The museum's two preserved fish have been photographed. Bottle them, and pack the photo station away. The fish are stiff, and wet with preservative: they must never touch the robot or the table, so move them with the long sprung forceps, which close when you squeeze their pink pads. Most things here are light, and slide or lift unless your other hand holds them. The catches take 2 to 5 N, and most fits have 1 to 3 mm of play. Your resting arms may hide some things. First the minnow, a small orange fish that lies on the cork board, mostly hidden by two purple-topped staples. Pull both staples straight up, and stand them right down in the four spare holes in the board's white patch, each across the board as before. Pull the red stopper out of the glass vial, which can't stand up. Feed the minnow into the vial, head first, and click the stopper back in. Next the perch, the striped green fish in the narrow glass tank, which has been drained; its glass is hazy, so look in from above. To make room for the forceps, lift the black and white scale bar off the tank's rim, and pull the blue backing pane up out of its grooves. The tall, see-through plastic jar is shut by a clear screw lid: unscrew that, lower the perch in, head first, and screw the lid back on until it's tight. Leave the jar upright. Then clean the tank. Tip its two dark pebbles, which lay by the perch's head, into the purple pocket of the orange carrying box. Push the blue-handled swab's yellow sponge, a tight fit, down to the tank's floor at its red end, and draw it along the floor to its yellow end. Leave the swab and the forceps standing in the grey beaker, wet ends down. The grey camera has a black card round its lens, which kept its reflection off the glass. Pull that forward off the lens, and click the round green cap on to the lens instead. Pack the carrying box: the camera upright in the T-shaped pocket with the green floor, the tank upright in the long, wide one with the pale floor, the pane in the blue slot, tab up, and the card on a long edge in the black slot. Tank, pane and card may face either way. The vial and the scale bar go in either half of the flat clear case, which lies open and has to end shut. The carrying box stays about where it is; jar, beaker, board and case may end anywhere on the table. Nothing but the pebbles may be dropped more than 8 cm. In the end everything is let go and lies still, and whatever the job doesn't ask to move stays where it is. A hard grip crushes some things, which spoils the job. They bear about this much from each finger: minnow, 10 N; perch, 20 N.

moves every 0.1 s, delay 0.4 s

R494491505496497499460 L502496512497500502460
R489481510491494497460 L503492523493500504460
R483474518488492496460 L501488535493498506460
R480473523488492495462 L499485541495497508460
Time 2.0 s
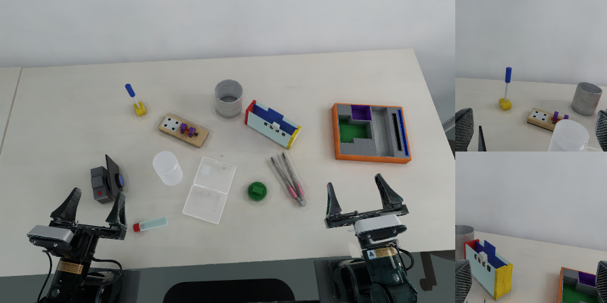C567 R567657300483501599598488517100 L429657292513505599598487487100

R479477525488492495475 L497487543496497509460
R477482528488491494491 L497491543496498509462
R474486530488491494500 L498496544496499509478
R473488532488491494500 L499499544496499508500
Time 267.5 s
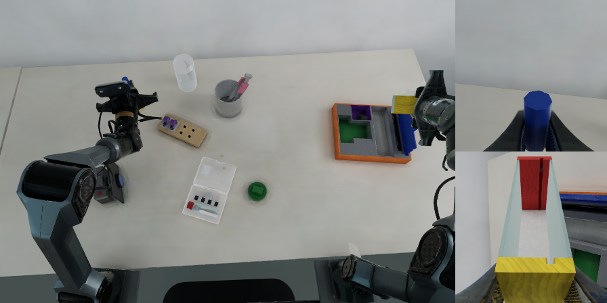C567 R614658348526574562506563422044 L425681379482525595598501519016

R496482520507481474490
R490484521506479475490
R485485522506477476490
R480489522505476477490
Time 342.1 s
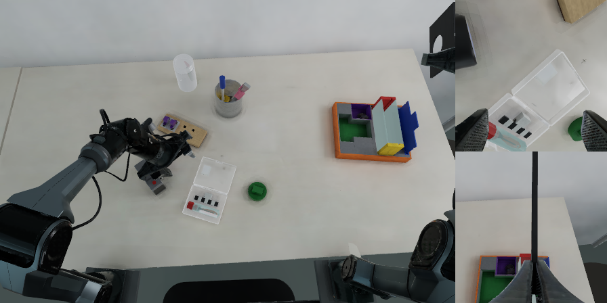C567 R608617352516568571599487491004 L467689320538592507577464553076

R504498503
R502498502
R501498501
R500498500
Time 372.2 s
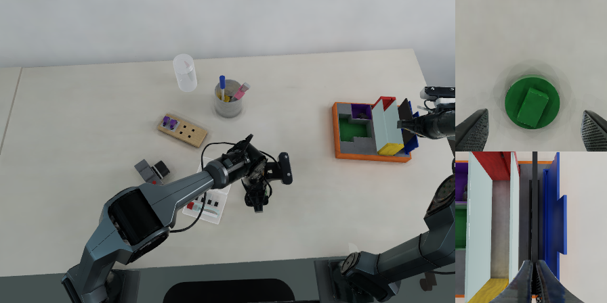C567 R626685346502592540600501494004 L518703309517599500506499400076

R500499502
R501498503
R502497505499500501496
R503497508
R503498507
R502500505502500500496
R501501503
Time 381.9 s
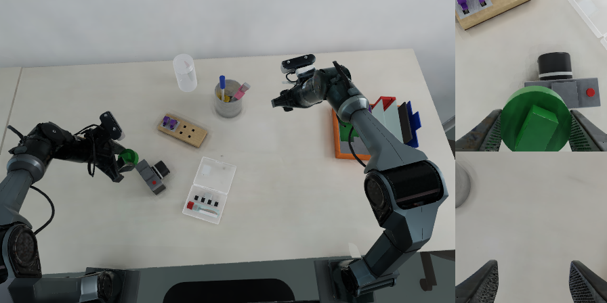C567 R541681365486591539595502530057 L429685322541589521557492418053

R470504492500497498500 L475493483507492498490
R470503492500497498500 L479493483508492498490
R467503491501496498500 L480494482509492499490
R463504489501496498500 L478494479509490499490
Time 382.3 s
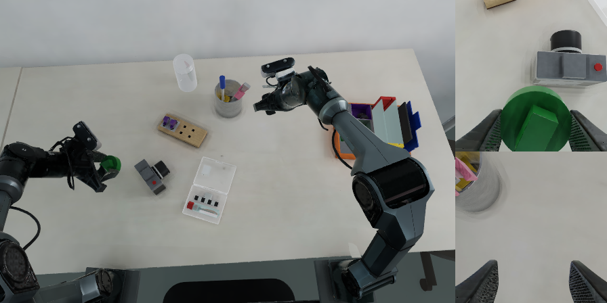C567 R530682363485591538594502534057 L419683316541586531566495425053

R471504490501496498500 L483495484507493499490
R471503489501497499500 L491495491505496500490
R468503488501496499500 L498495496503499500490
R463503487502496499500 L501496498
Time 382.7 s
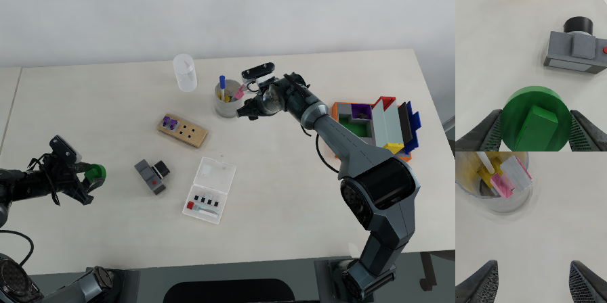C567 R518683360484591538593501538057 L411682310539582542574499433053

R470502489502496499500 L501496498
R471502488502497499500 L501497498
R469502486502496499500 L501496498
R465503484502496499500 L501497498
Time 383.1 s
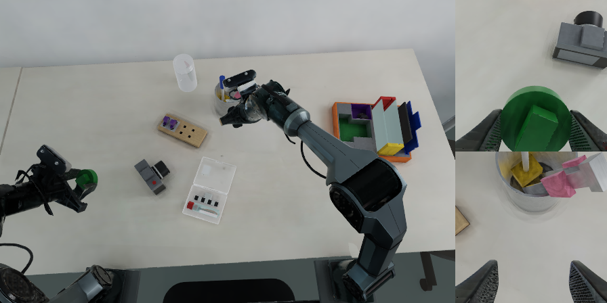C567 R507684355482591538591501541057 L408682307536581547578502438053

R471502487502496499500 L501498499
R472503485502496499500
R471503482502496499500
R468503480502497500500
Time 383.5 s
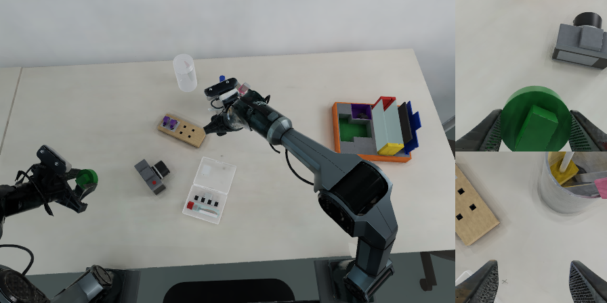C567 R497685350481591538589500545057 L408681307536580548578503437053

R473502484502497500500
R473502483502497500500
R472503480503496500500
R469504478503496500500
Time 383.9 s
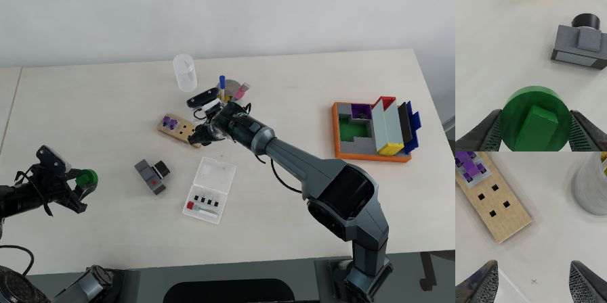C567 R487686344479590538587500549057 L408681307536580548578503437053

R474503482503496500500
R474502480503496500500
R473502478503496501500
R470503476503496501500
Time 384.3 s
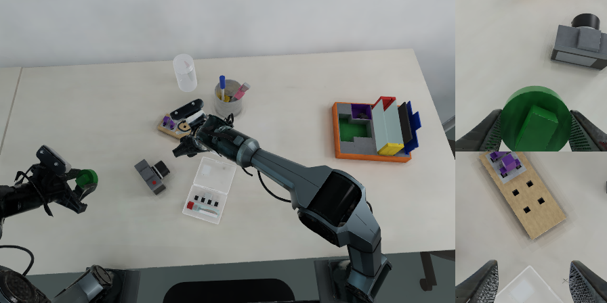C567 R477687337477590538585500552057 L408681307536580548578503437053

R476503480502496501500
R476504478502496500500
R475504476503496501500
R475504476503497501500
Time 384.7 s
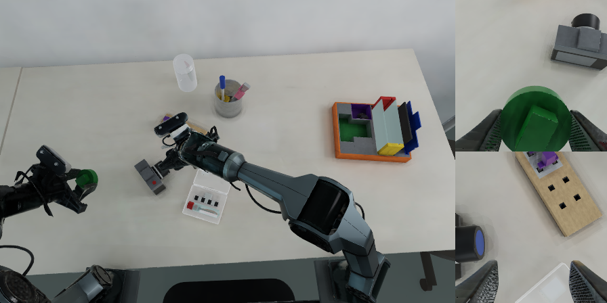C567 R468689329475589538583500555057 L408681307536580548578503437053

R478504478503496501500
R481505482502497501500
R485505486502497500500
R488505489
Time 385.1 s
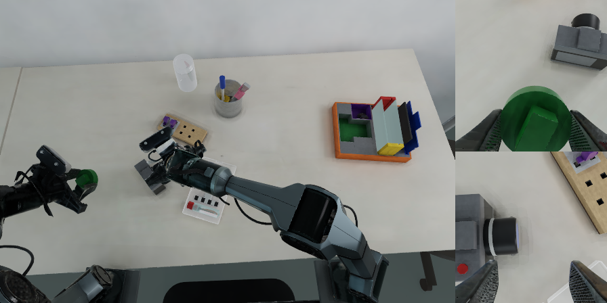C567 R460691321472588538581500559057 L408681307536580548578503437053

R490504491502498500500
R491503492
R492503494
R493502495502498501500
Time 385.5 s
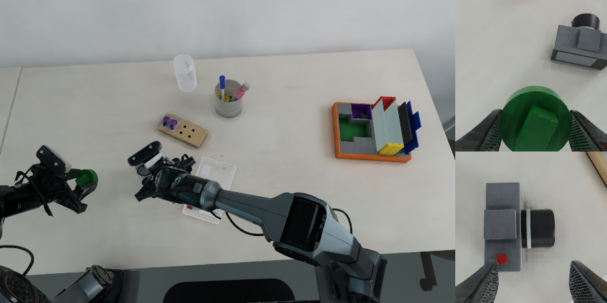C567 R454693314470587538579501561057 L408681307536580548578503437053

R494502495
R494502495
R496503495
R498503497
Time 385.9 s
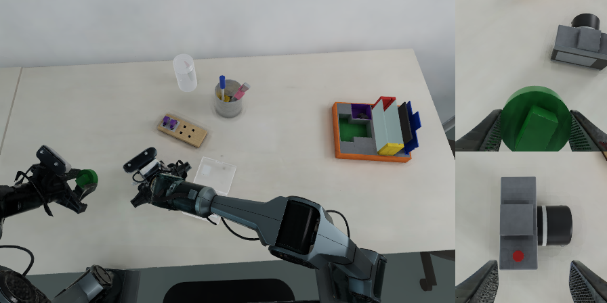C567 R451695311469587538578501562057 L408681307536580548578503437053

hold
hold
hold
hold
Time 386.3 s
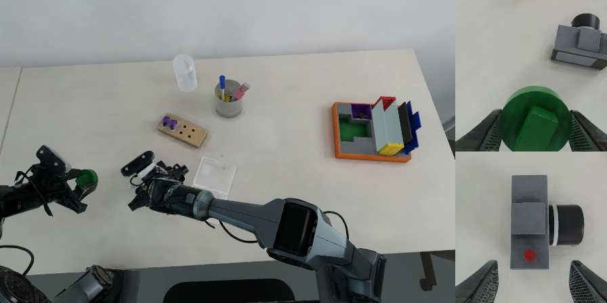C567 R450695309468587538578502563057 L408681307536580548578503437053

hold
hold
hold
hold
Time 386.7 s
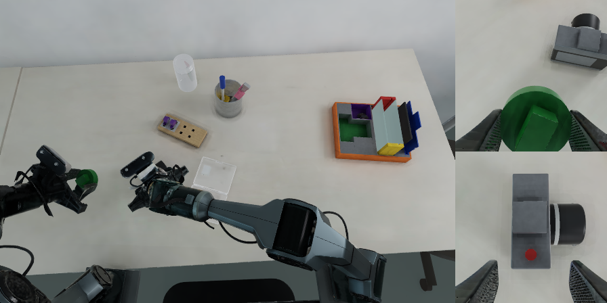C567 R450696309468587538578501563057 L408681307536580548578503437053

hold
R498507502
R496513504
R496513505501499500500
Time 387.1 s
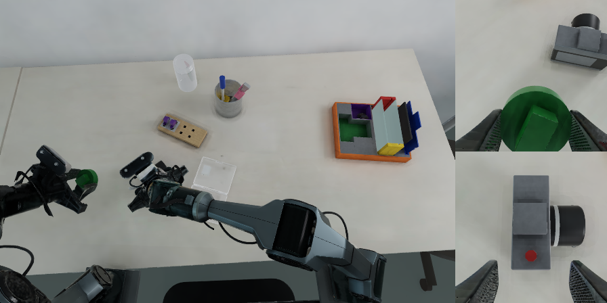C567 R450695310468586539577500563057 L408681307536580548578503437053

R497513505
R497510505
R498510505
R499507504
R499506505
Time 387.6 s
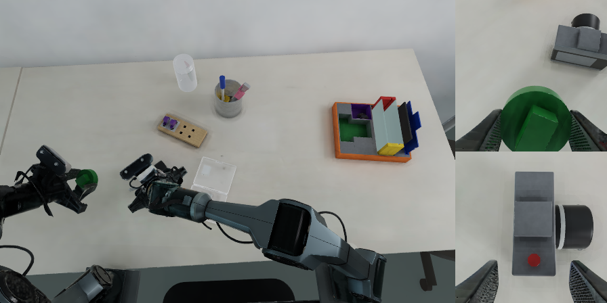C567 R448699310468586539577500564057 L408681307536580548578503437053

R499505505
R499506506
R500507506
R500505506
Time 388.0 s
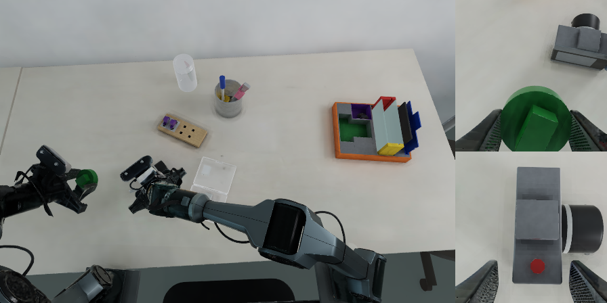C567 R448702310467586539576500565057 L408681307536580548578503437053

R501502505
R501500505
R501499505
R501499505500501500460
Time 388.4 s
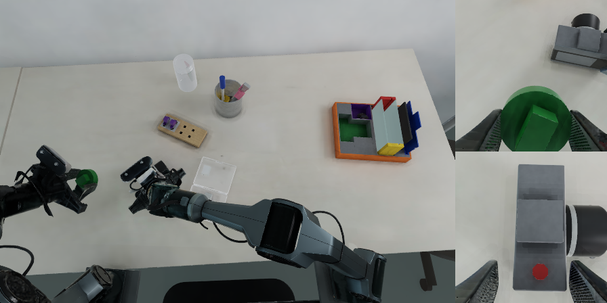C567 R447704311467586539576500565057 L408681307536580548578503437053

R501499504500501500460
R502500503500501500460
R502500502499501499464
R501500502499501500464
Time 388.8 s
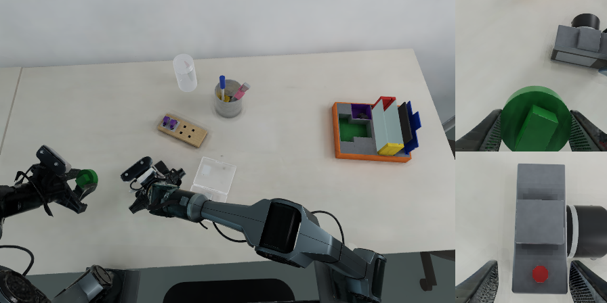C567 R447705311467586539576500565050 L408681307536580548578503437053

R502500501500501499464
hold
hold
hold
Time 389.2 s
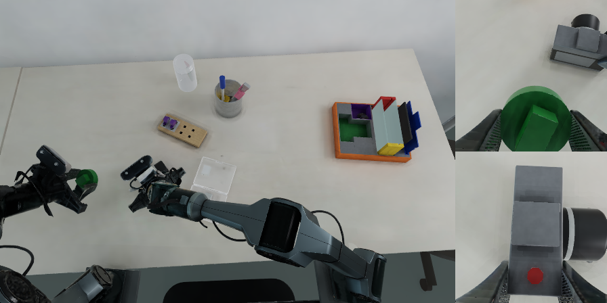C567 R447705312467586539577500564036 L408681307536580548578503437053

hold
hold
hold
hold
hold
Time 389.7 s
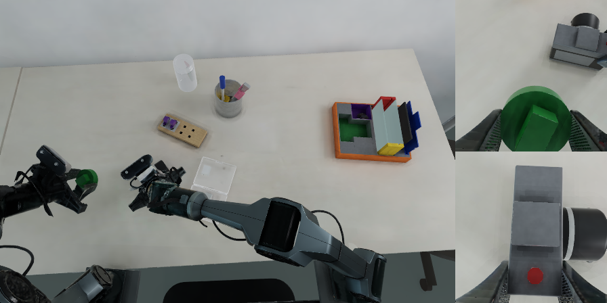C567 R447705312468586539577500564036 L408681307536580548578503437053

hold
hold
R500490499
R500480498
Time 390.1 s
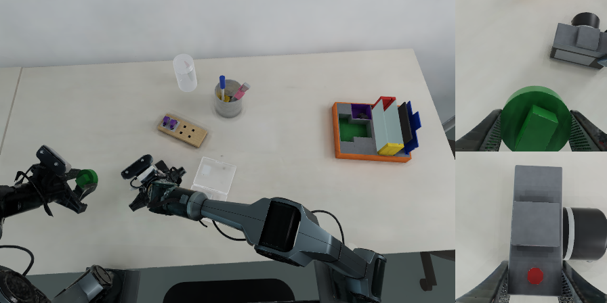C567 R447705312468586539577500564036 L408681307536580548578503437053

R501472500501496500490
R500464501503492501490
R498464504507485502490
R499468508510481501490
R502476509511478500490
R503481509512477500490
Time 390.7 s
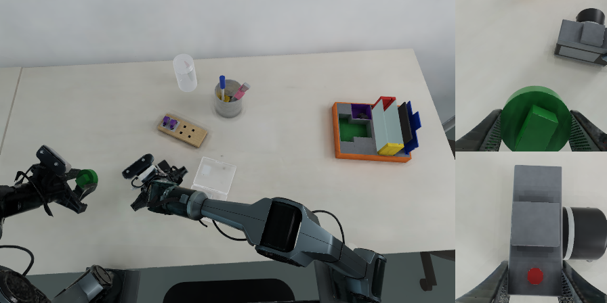C567 R449703312472588539577496564036 L408681307536580548578503437053

R503482508513476500490
R501481507513476501490
R501481506514476501490
R501481505514477501490
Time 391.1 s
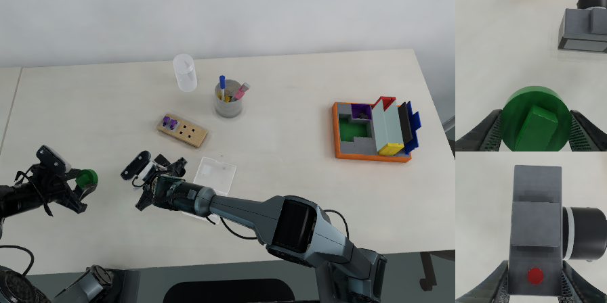C567 R451697313467586539563489577036 L408681307536580548578503437053

R502482504514477501490
R502482503514477502490
R503482502514477502490
R503482501515477502490
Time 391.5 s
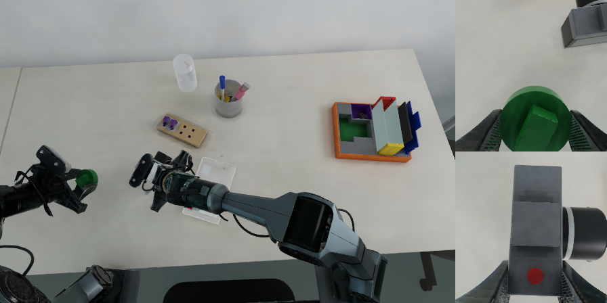C567 R455696315461583539542478588036 L408681307536580548578503437053

R503482500515477502490
R503482499515477502490
R504482497515477502490
R505482496516478502490
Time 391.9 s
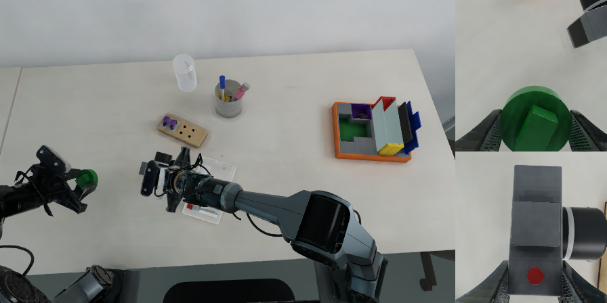C567 R459695315455580539519466592036 L408681307536580548578503437053

R505483495516478502490
R505483494515478503490
R505483492516478503490 L514498500497503500490
R506483492516478503490 L528497500494505500490
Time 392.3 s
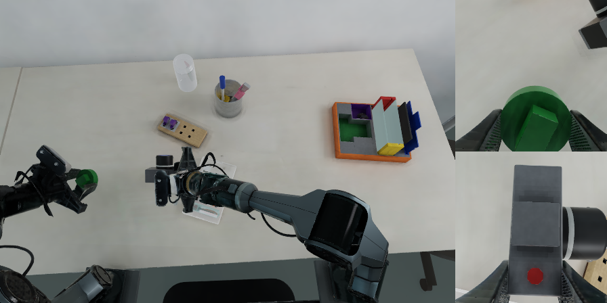C567 R463694315448577537495454589036 L408681307536580548578503437053

R505482492515482504490 L539495498491506501490
R503483493513484504490 L541493496490506502490
R502483493512486505490 L540492495490506503490
R499484495509491506490 L527494497493504502490
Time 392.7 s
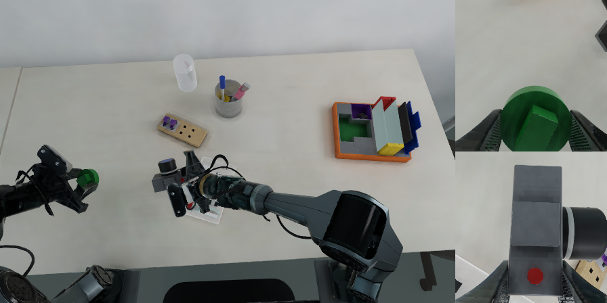C567 R468694313442574535473442577036 L411681307537580547577502436053

R500483496509491506490 L527494494494503503490
R501483496510491506490 L531492492495504504490
R502482495511489506490 L538490490494504504490
R500483496510491505490 L527492493496502504490
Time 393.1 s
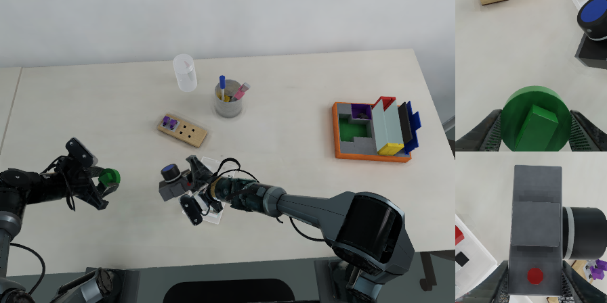C567 R471693310438571533458434563036 L425679306540585535572495431053

R500483496509491506490 L526492491497502504490
R502483494511490506490 L529490488498502504490
R504483493511489506490 L534488486498502505490
R501484495510491505490 L525490491499501504490
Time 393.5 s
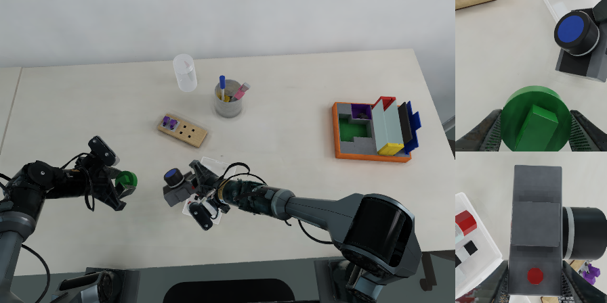C567 R474693308435569532452430553036 L436677304540588527569491428053

R501483495509492506490 L524491490500501503490
R502483493510491506490 L527490486501501503490
R503483492512489506490 L532488482501501503490
R501484494510491506490 L524489488
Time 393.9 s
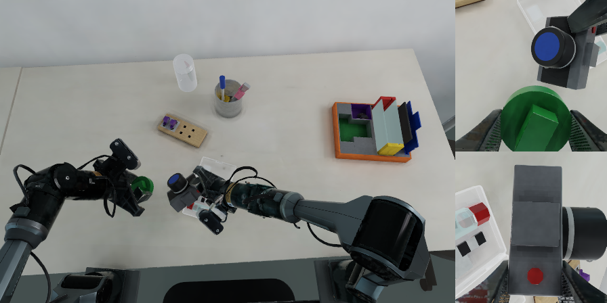C567 R477692306432566530447426541036 L447674299538590522567490426053

R502484493510491506490 L524490488502500501490
R503483492511491507490 L527491486503501500490
R504483491511490506490 L529491485504501499490
R502484493510492506490 L524491491505500498490
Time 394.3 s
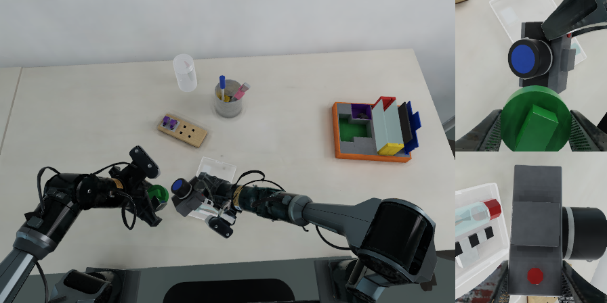C567 R480692303429564529443423529036 L457672293536591519565490425053

R503483491511491507490 L520496498505499498490
R505483489512490507490 L518500502504499498490
R506483489512490507490 L517503504504499498490
R502484493509493506490 L512503505503500499490
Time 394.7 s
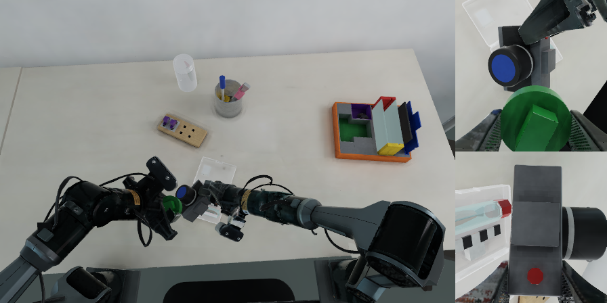C567 R483691300426561527441421516036 L465671287535592517563490423053

R500484494508494507490 L508504506503500500490
R500484494507495507490 L505504506
R500484494508495507490 L505505506
R500484494508495507490 L505505507
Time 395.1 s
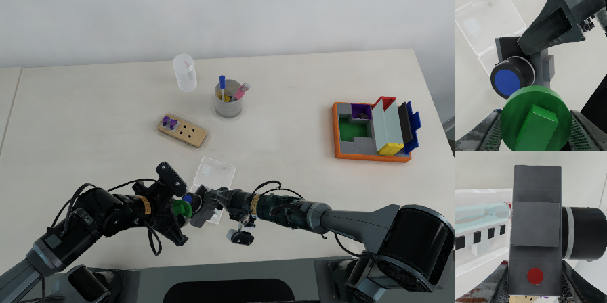C567 R487691297423558525440420502036 L470671285537591519564490424053

R501485494507495507490 L505505507
R501485495507496507490 L505505507
R499485496505497506490 L504504506
R497485498504498506490 L503502506
